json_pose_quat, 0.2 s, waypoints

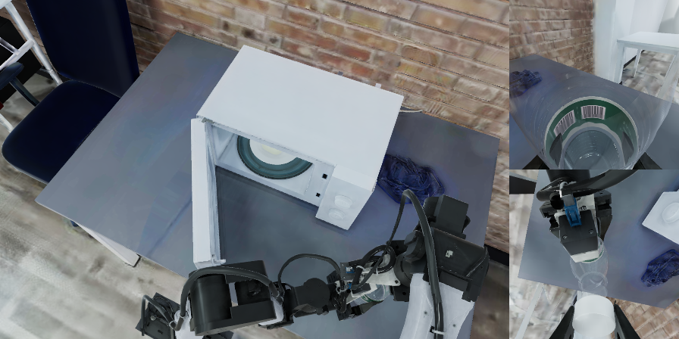R 264 -183 273, 16 -2 -99, 89 44 14, 33. L 268 -180 115, 59 -79 -15, -80 -60 0, 55. Camera 2 -6 971, 44 21 -87, 43 -90 0
{"right": {"position": [0.264, -0.183, 0.273], "rotation": [0.074, 0.529, 0.845, 0.036], "gripper": 0.033}, "left": {"position": [0.268, -0.180, 0.115], "rotation": [0.293, 0.676, -0.340, 0.584], "gripper": 0.055}}

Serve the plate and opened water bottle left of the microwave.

{"right": {"position": [0.265, -0.196, 0.284], "rotation": [0.093, 0.542, 0.833, 0.053], "gripper": 0.000}, "left": {"gripper": 0.014}}
